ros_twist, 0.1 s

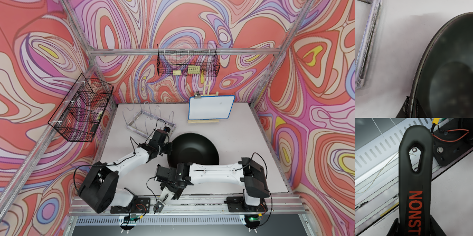R 43 110 89, -12 31 -94, 56 81 19, 31. L 299 95 92, 49 -45 -75, -36 -89 29, 7. Camera -122 58 884, 63 0 -78, -1 -100 0

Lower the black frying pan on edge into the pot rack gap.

right_twist: {linear: {x: 0.026, y: 0.035, z: 0.056}, angular: {x: 0.25, y: -0.28, z: 0.05}}
right_gripper: {position: 0.000}
left_twist: {linear: {x: 0.022, y: 0.035, z: 0.115}, angular: {x: 0.28, y: -0.27, z: 0.01}}
left_gripper: {position: 0.000}
